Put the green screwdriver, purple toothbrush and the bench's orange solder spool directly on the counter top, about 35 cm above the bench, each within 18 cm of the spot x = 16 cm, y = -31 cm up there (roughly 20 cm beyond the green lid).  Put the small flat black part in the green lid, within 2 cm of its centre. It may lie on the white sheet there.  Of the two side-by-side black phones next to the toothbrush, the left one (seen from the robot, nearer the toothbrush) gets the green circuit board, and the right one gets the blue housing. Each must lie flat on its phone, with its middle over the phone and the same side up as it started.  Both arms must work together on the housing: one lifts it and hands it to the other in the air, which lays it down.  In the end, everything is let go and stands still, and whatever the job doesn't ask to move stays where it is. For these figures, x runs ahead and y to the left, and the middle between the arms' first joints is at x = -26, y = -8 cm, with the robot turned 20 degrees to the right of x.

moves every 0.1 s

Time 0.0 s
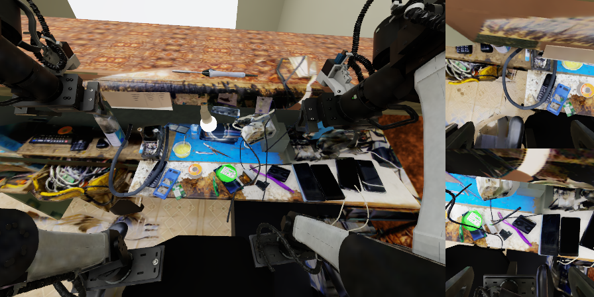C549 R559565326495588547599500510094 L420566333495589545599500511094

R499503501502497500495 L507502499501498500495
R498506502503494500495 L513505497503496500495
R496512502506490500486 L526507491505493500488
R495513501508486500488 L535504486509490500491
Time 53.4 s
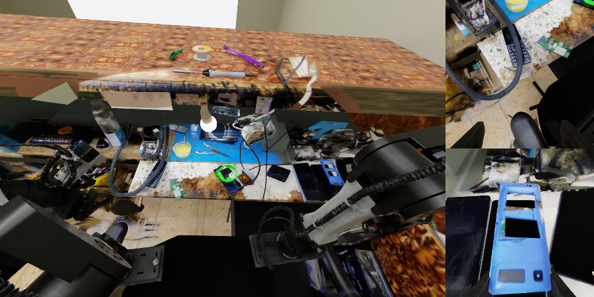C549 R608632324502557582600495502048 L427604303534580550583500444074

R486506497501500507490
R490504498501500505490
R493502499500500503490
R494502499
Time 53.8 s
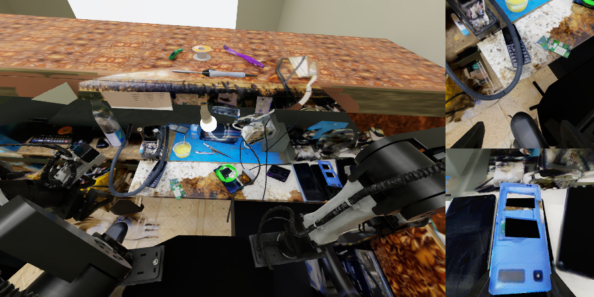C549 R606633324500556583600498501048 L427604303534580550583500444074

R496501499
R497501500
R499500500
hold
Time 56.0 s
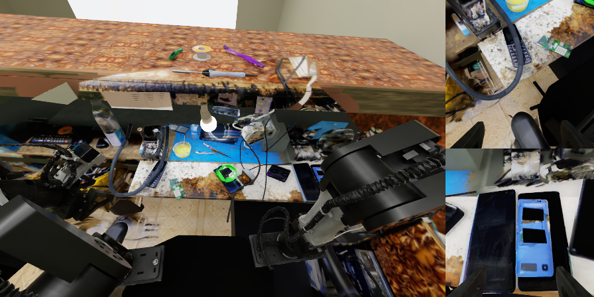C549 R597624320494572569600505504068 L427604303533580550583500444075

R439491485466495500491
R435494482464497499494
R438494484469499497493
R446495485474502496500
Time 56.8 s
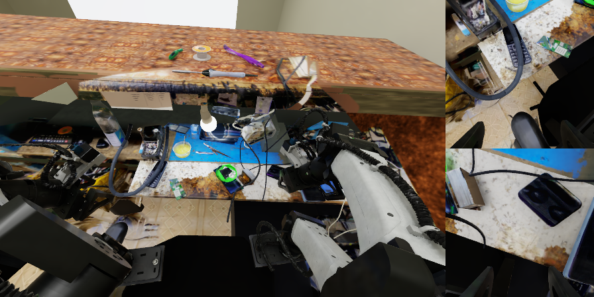C549 R555618318485595529595506531054 L427604303533580550583500444075

R468483504497504492500
R467482507500504493500
R467483509501503494500
R467484510503502495500
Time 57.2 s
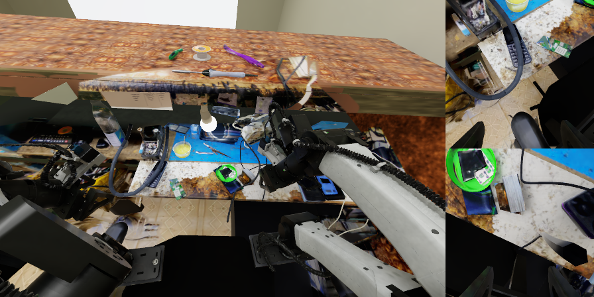C549 R539616316484596522591506541054 L427604303533580550583500444075

R466486512503503496500
R463487514505503497500
R452487517506503498500
R441487520508503499500
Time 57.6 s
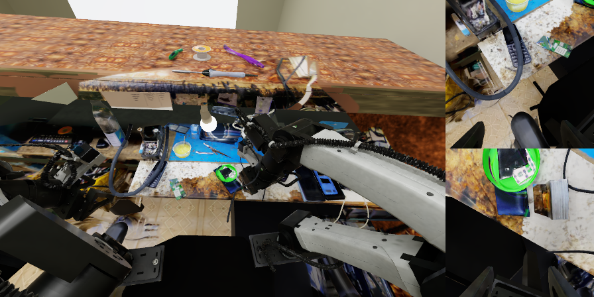C549 R525616313486598513587506548054 L427604303533580550583500444075

R428489525510503501500
R421491528511504503500
R416496530512505504500
R412499530512505504500
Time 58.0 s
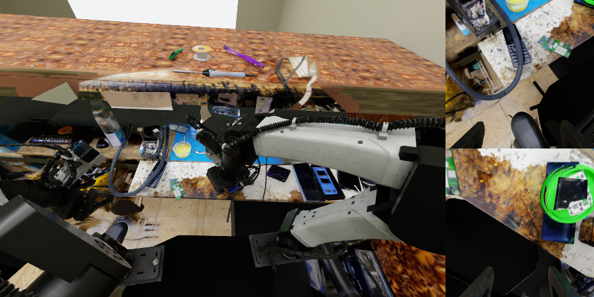C549 R502618314489599510585504553054 L427604303533580550583500444075

R413502528512505504500
R414504527512505504500
R422505525511504504500
R428505524511503503500
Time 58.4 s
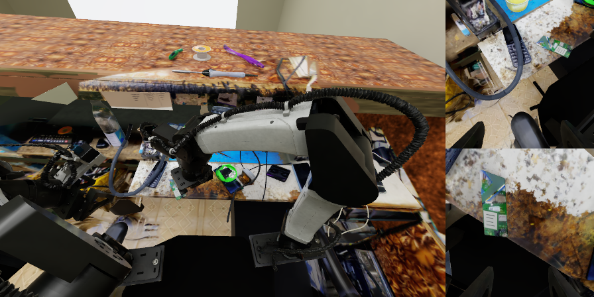C549 R478624316490599511584502554054 L427604303533580550583500444075

R444510523511503504500
R455516521510502504500
R474518517509502502500
R484516516508502501500
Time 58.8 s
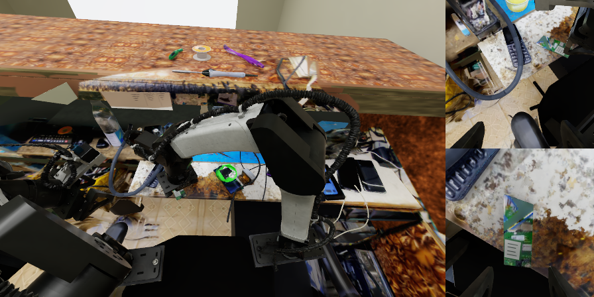C549 R469631317491599511584501555054 L427604303533580550583500444075

R486506516509502502500
R488500515509502503500
R490500514509502502500
R492500513509502501500
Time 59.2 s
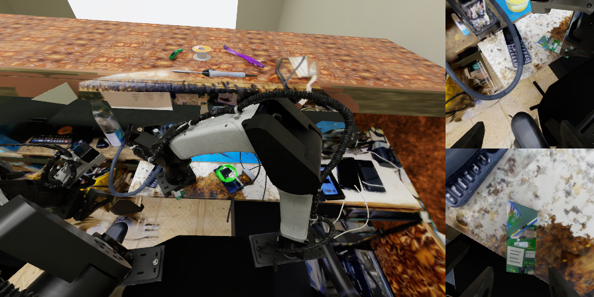C549 R468632318490599511584502555054 L427604303533580550583500444075

R492500513508502501500
R493500513508502501500
R494500512507502501500
R495499509506501501500
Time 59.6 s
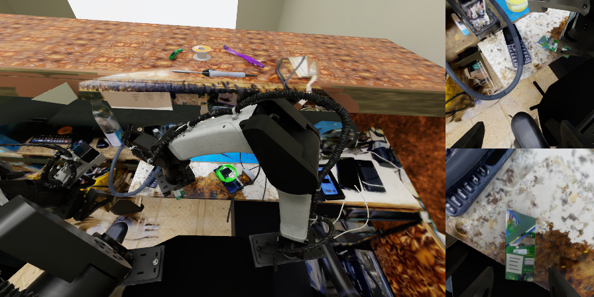C549 R467632320490598516584500554054 L427604303533580550583500444075

R496498506504501500500
R498498503
R499498502
R498497502
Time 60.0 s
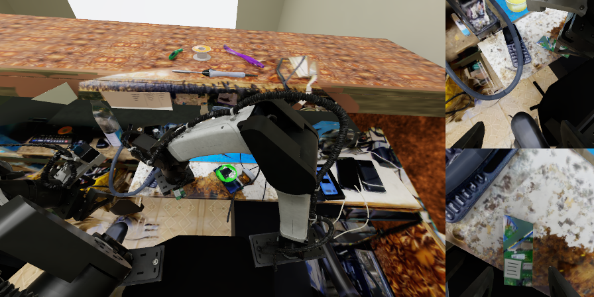C549 R466633321490598519585498553054 L427604303533580550583500444075

R498497501
R499498500
hold
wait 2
R495499506500502502500
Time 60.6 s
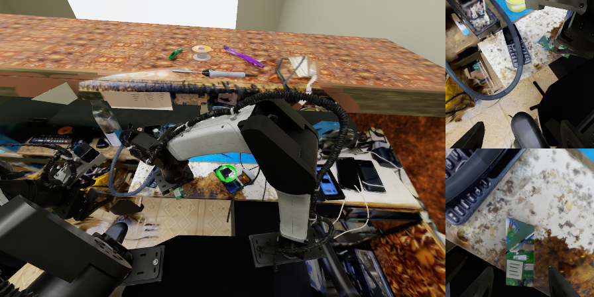C549 R466632321489598519585499553054 L427604303533580550583500444075

R490500512501504504500
R494509510501504503500
R500519505500502501500
R503521503
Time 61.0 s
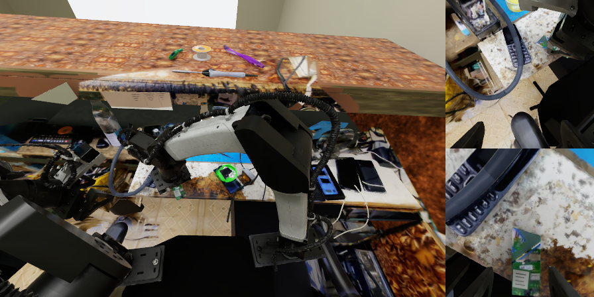C549 R463633323487597520585500552054 L427604303533580550583500444075

R507523501499501498500
R509520500499501497500
R509517499499501497500
R510514499
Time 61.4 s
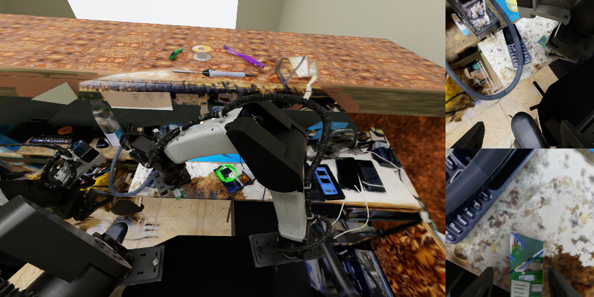C549 R463637323488597520585500552054 L427604303533580550583500444075

R509514500
R509514500
R509515500
R509515499499501498461
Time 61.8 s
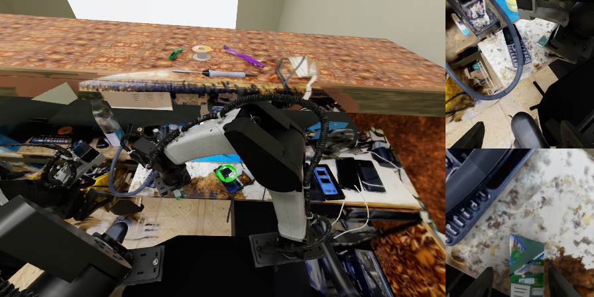C549 R463638323488597520585500552045 L427604303533580550583500444075

R509514499499501498461
R511514499499501498480
R511514499499501497484
R511514498498501497484
R511514499499501497484
R513505495498500496490
R516496491497500494490
R516484491497500494490
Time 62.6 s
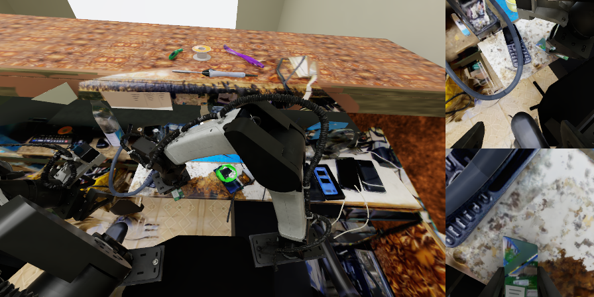C549 R463637323489597520585500552032 L427604303533580550583500444075

R515472492497500494490
R509462497499500498490
R501455501501500502490
R502464500501500503490
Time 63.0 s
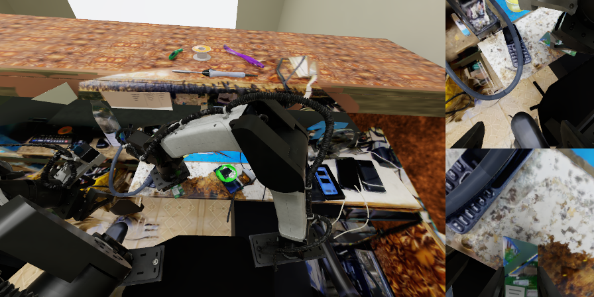C549 R463630323491598519586498552032 L427604303533580550583500444075

R504476499
R508488498
R508493498
R500500500
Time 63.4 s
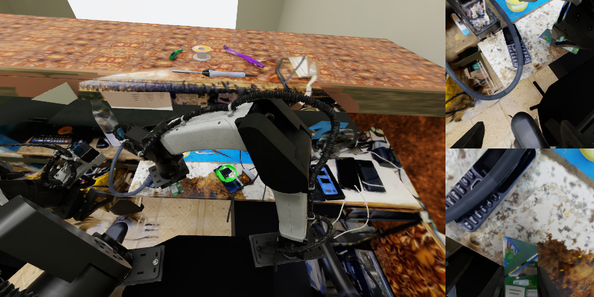C549 R463628323490598519586499552032 L427604303533580550583500444075

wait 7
R510497497498500499490
R520494494497500499490
R537487489495500499490
R552480484493500500490
R566468482492500500490
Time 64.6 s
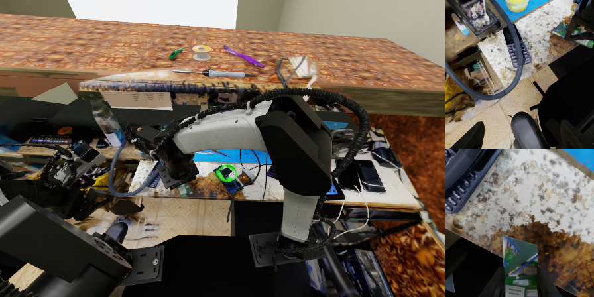C549 R473625321491598517587500549032 L427604303533580550583500444075

R574463478490499500490
R580463475489498500490
R583465471488497499490
R584468470489496498490
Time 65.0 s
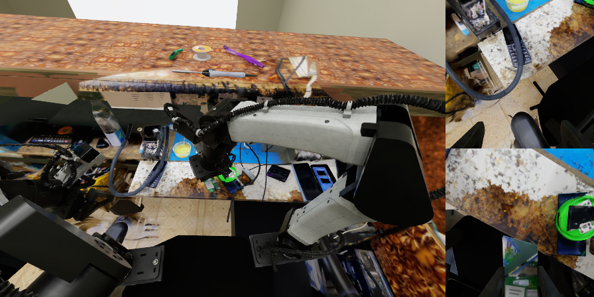C549 R496611318487598513589506545032 L427604303533580550583500444075

R584471469489495497490
R586477471493496495490
R588483473496496493490
R587491474499496490490
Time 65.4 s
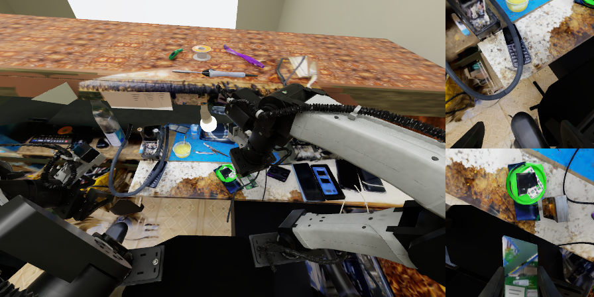C549 R522601315489598514592505540032 L427604303533580550583500444075

R585497477502496488490
R572504483503496489490
R560508489504495491490
R546511496503494494490
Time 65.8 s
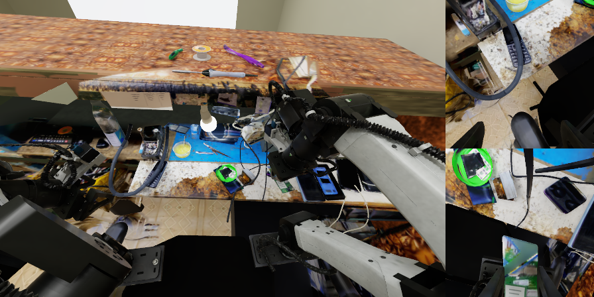C549 R545600313497598521595496532032 L427604303533580550583500444075

R537512502503494496490
R536515511504494498490
R536517520507495499490
R545524535510499501490
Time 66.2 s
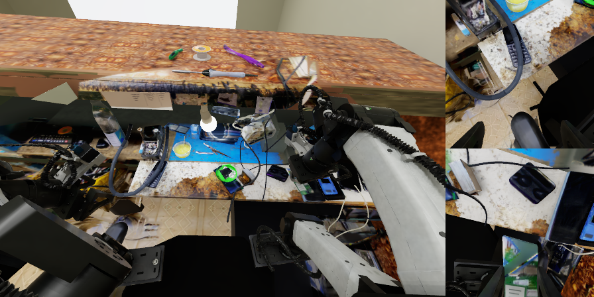C549 R560604315503597522597491523032 L427604303533580550583500444075

R553530548511501501490
R557537553509505502490
R557539554508506502490
R548537547508506502490
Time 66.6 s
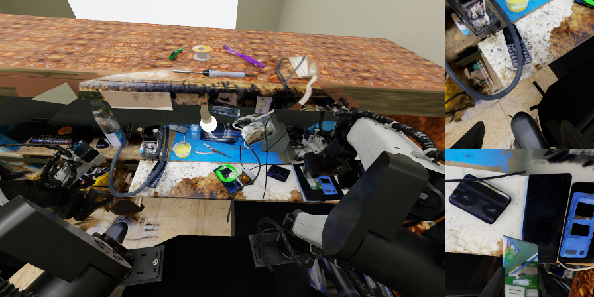C549 R579617326503598520599495509032 L427604303533580550583500444075

R542535540509506502490
R526535529507503501490
R514537519506500501490
R500532507503498502490
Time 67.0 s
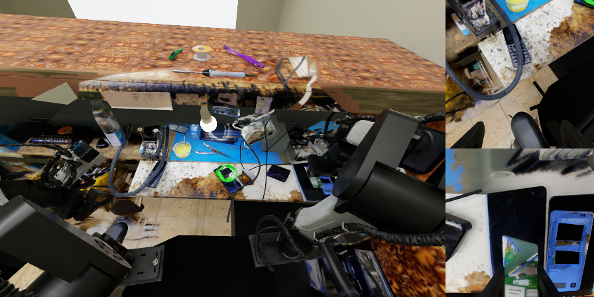C549 R588628332503598520600496502032 L427604303533580550583500444075

R494527499500498504490
R494516500501498504490
R494510501502497503490
R495507501502497503490
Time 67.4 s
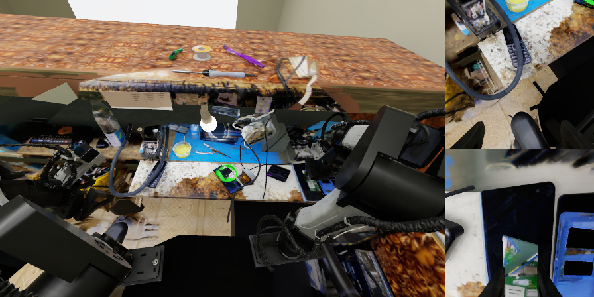C549 R588632332503598519600497502032 L427604303533580550583500444075

R494506500502498503490
R494506500502497503490
R493506500502497503490
R494504500502498503490
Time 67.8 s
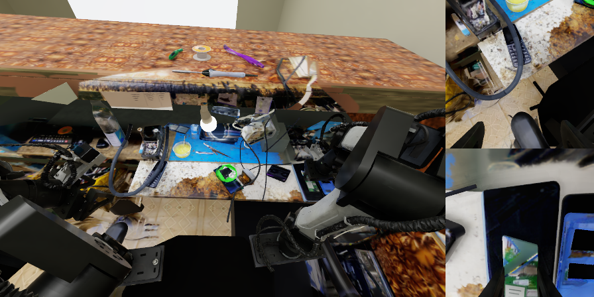C549 R587634332501598520600498503032 L427604303533580550583500444075

R496502500
hold
hold
hold
